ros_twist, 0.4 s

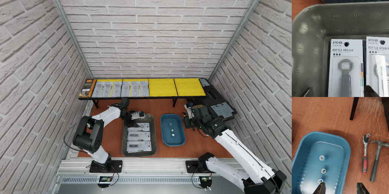R 248 -208 197, 61 16 -78, 27 -96 1, 42. L 284 119 80, 5 -58 -81, -100 -3 -4, 60. Camera -124 61 886, 63 -1 -78, 0 -100 1

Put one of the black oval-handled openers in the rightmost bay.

right_twist: {linear: {x: 0.000, y: 0.000, z: 0.000}, angular: {x: 0.00, y: 0.00, z: 0.00}}
right_gripper: {position: 0.042}
left_twist: {linear: {x: 0.000, y: 0.001, z: 0.000}, angular: {x: 0.00, y: 0.01, z: 0.01}}
left_gripper: {position: 0.059}
